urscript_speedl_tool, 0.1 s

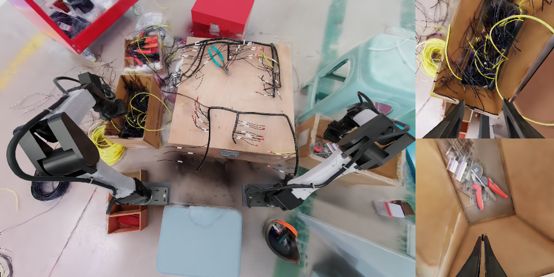R 625 786 231, 17 98 -9, -61 3 -79, 3. L -415 681 316, -7 98 18, 93 0 36, 54. Camera 1011, 0 96 28, 100 0 0

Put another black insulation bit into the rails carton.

speedl(in_tool([-0.002, 0.002, -0.004, 0.00, 0.00, 0.00]), a=5) # right
rq_move(255) # right
speedl(in_tool([0.000, 0.000, 0.000, 0.00, 0.00, 0.00]), a=5) # left
rq_move(101) # left
